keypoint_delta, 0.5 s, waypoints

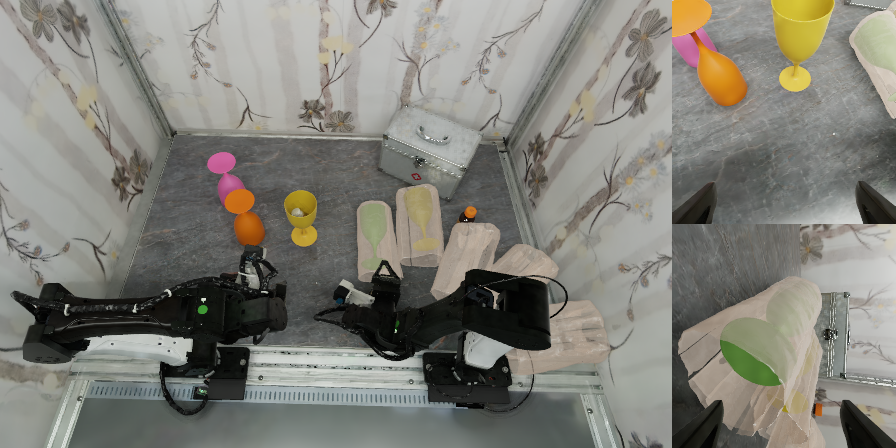R 127 874 393, 6 27 96, 10 -96 27, 76. L -149 778 333, 18 66 73, 98 -2 -22, 94. Camera 951, 1 85 53, 100 -1 0

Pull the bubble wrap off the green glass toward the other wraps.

R499511535493501498492512501 L500500500496500501504500499
